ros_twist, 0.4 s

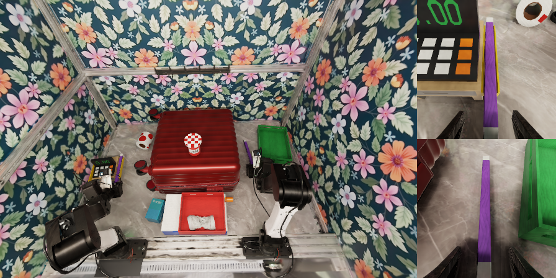R 398 -316 14, 81 8 -58, 10 -99 0, 57. L 287 411 49, 81 11 -58, 13 -99 -1, 54. Camera -135 -72 897, 64 0 -77, -2 -100 -2

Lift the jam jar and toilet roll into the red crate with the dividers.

right_twist: {linear: {x: 0.001, y: 0.000, z: 0.001}, angular: {x: 0.00, y: 0.00, z: 0.00}}
right_gripper: {position: 0.015}
left_twist: {linear: {x: 0.000, y: 0.000, z: 0.000}, angular: {x: 0.00, y: 0.00, z: 0.00}}
left_gripper: {position: 0.012}
